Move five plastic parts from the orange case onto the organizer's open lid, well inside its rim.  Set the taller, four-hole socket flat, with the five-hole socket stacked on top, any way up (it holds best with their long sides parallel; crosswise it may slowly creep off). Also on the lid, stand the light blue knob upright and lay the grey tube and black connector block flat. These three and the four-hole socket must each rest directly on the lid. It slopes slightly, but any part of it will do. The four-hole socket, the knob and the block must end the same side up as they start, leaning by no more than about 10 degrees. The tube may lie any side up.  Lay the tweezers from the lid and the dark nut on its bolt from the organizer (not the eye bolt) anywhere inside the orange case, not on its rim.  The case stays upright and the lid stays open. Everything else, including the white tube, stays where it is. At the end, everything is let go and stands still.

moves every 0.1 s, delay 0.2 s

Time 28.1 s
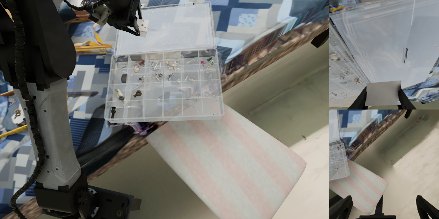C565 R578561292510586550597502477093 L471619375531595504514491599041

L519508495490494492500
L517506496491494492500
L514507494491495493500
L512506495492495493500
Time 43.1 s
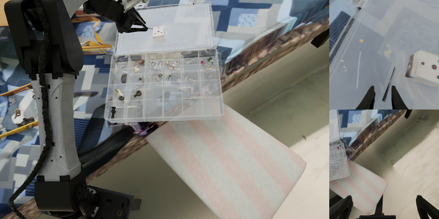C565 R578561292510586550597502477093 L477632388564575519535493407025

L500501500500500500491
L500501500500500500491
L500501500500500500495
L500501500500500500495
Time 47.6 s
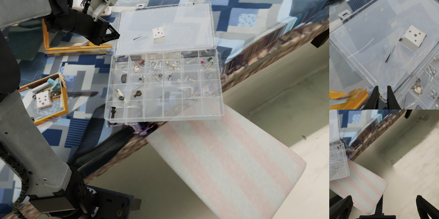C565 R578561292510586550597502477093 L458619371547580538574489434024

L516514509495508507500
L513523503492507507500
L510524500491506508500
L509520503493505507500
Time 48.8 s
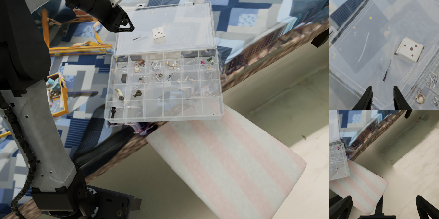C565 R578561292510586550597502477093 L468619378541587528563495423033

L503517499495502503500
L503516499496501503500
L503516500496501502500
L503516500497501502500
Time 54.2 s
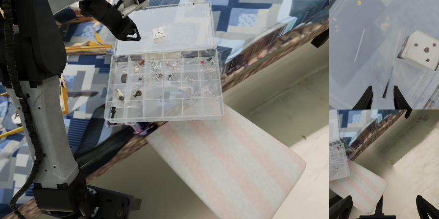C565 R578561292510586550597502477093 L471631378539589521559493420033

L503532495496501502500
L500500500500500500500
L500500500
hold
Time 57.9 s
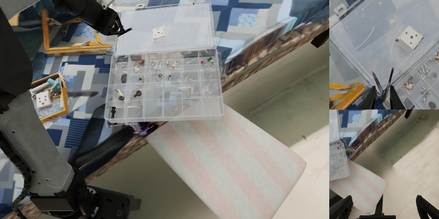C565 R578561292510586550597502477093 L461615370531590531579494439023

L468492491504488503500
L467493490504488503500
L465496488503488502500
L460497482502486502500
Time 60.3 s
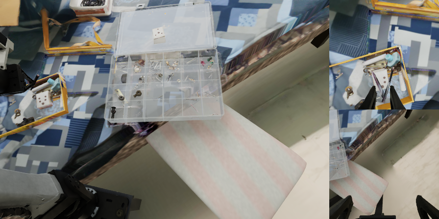C565 R578561292510586550597502477093 L398616331495590543599498514023

L475510493502487504500
L478510494502488504500
L480511495501488504500
L481511498501488504500
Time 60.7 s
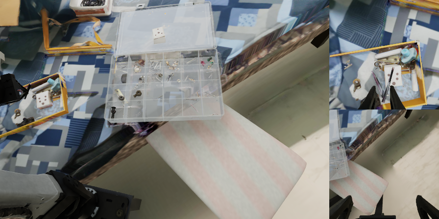C565 R578561292510586550597502477093 L392620327489590542597499525023

L483510499501490503500
L484511499501490503500
L485512499500490503500
L487514499500491502500
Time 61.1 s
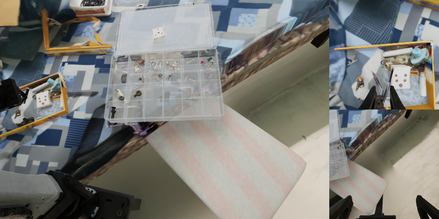C565 R578561292510586550597502477093 L389622326484589542594501533023

L489511500499492502500
L490512500499493501500
L490514500499493501500
L492514500499494501500
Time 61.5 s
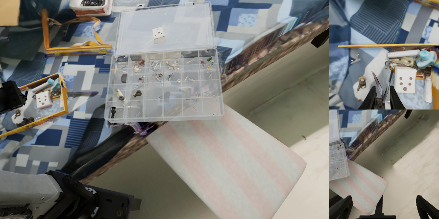C565 R578561292510586550597502477093 L388624325480589542592502539023

L493514500498494501500
L493511501499495501500
L492509501499496501500
L494509501498497501500
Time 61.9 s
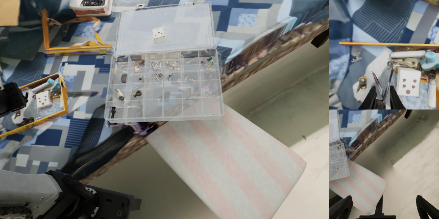C565 R578561292510586550597502477093 L387626325478589541590502543023

L494508501498497501500
L495508500498497500500
L495508501
L495508501
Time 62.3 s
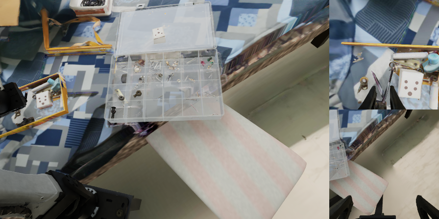C565 R578561292510586550597502477093 L386626325477588541589502545023

L496508501
L495508501
L495508501
L495507501
L495507501
L495507501
L495507501
L495507501
L496505501
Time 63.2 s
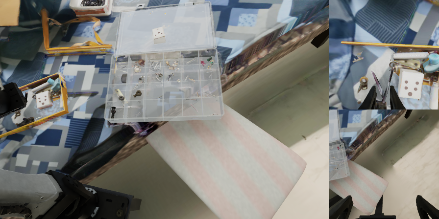C565 R578561292510586550597502477093 L386627325477589541589502545023

L496502502
L496499502
L497498502
L498499502
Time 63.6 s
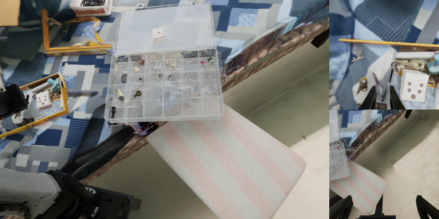C565 R578561292510586550597502477093 L386629324477589539589502546023

L498499502
L498499502
L498499502
L498499502
L498499502
L498499502
L498502502
L497505502
L497505502
L498507501
L499508500
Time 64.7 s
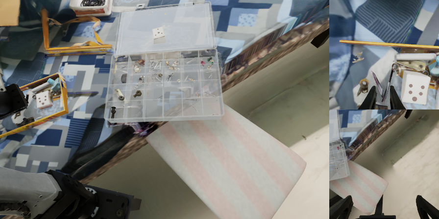C565 R578561292510586550597502477093 L385629325477589539589503546023

L500509500
L500510499
L500510499
L500509500
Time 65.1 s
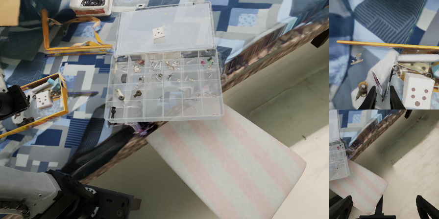C565 R578561292510586550597502477093 L385631325477589539589503546023

L500510500
L500510500
L500509499
L500509499
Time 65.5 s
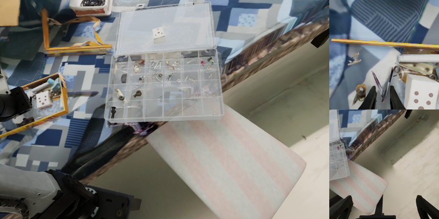C565 R578561292510586550597502477093 L385634325477589539589503546023

L500510499
L501512498
L500500500500500500500
L500500500500500500500
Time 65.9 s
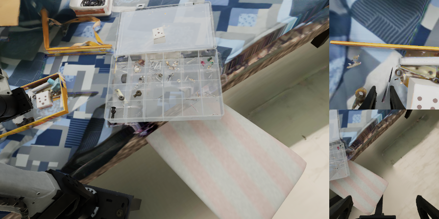C565 R578561292510586550597502477093 L384635326475588541589503546023

hold
hold
L501500499500500500514
L501500499500500500509
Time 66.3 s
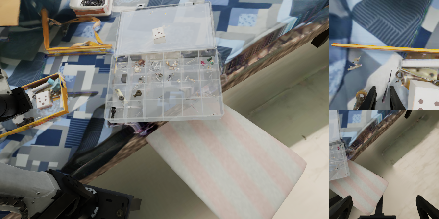C565 R578561292510586550597502477093 L384635326475587541588504546023

hold
hold
hold
hold
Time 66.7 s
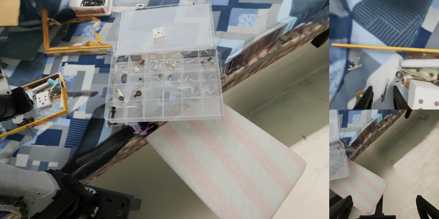C565 R578561292510586550597502477093 L384635326475587541588504546032

hold
L500490500
L499481500
L500473501499505500500
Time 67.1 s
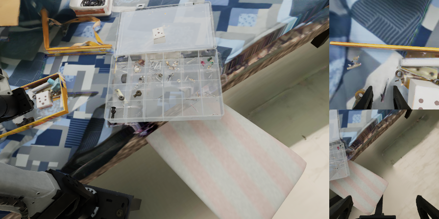C565 R578561292510586550597502477093 L384635326475588541589504546032

L499465503499510500500
L502466507498517500500
L508471507497523499500
L516479508496527498500
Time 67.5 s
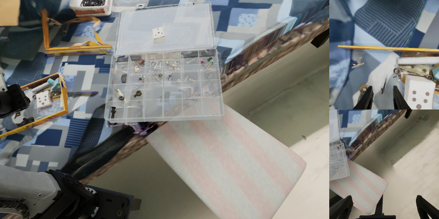C565 R578561292510586550597502477093 L384629327476588541590504543032

L521482510495529498500
L527487514495530498500
L531491517495531497500
L536498520495530496500
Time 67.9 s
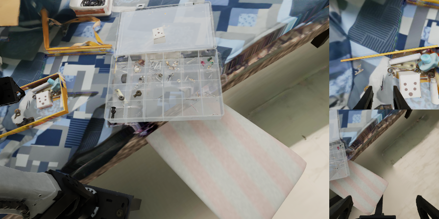C565 R578561292510586550597502477093 L386623329484589542597506523032

L535502519495527496500
L528501514496520496500
L523501513497518497500
L519500512497516497500
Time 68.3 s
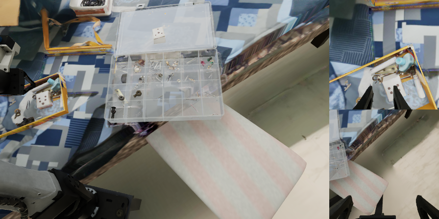C565 R578561292510586550597502477093 L396622335496591540600506496032

L517500511498515497500
L517501510498515497500
L515501508498514497500
L513501507498513497500
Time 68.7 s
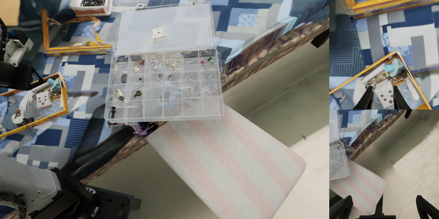C565 R578561292510586550597502477093 L401622338502593538598505483032

L512502507498514496500
L512502506498515496500
L511503505498515496500
L511503504498514496500
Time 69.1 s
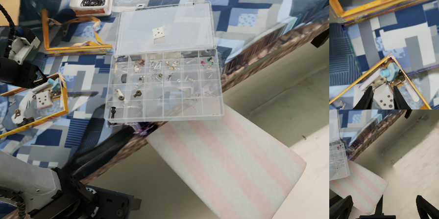C565 R578561292510586550597502477093 L403623340504593536596506474032

L510502502499512496500
L509502502499511496500
L509501502499509496500
L508500502499508496500
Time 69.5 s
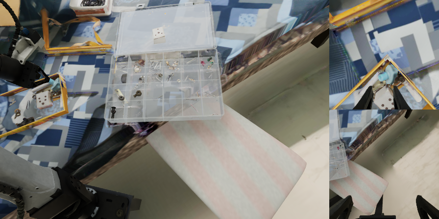C565 R578561292510586550597502477093 L404624340509594534593505463032

L508499502500506496500
L508499502500505496500
L507499502500504496500
L507499502500504496500
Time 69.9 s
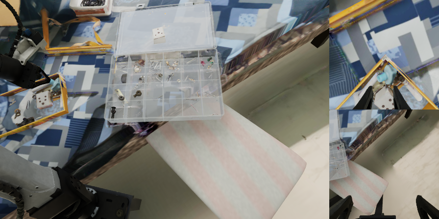C565 R578561292510586550597502477093 L404625340510594533591504459032

L507499502500504496500
L507499502500504496500
L507499502500503496500
L507499502500503496500
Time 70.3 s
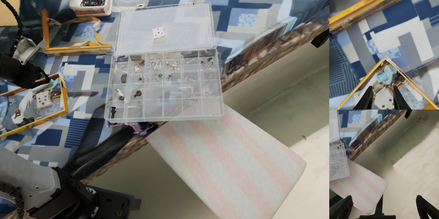C565 R578561292510586550597502477093 L404625340510594533591505458032

L507499502500503496500
L507499502500503496500
L507499502500503496500
L507499502500503496500
L506499502499503496500
L504499501499502497500
L503500500
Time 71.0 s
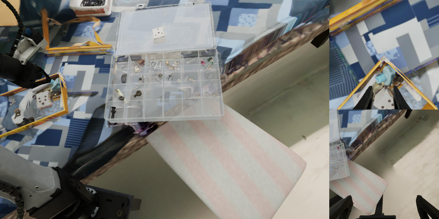C565 R578561292510586550597502477093 L405625341512594533590503457032

L503500499
L502500499
hold
hold
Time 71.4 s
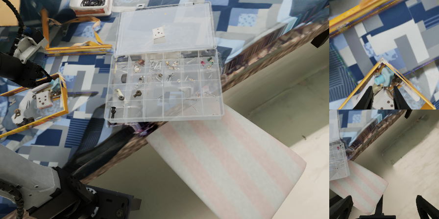C565 R578561292510586550597502477093 L406624341514594532590501456032

hold
L500507499
L500513499
L499514499
L500516498
L500516497
L500517498
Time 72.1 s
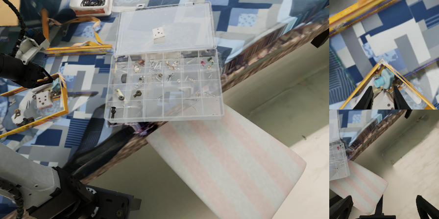C565 R578561292510586550597502477093 L406626341515594532590501456032

L500514498
L500513498
L500513498
L500514498
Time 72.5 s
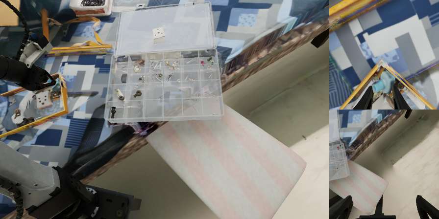C565 R578561292510586550597502477093 L406629341515594532590501456032

L500514497
L500512497
L500509497
L501509496
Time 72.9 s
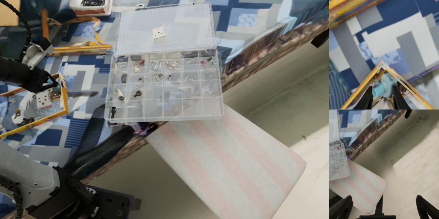C565 R578561292510586550597502477093 L406632341515594532590501456032

L501508496
L502508495
L502508495
L502508495
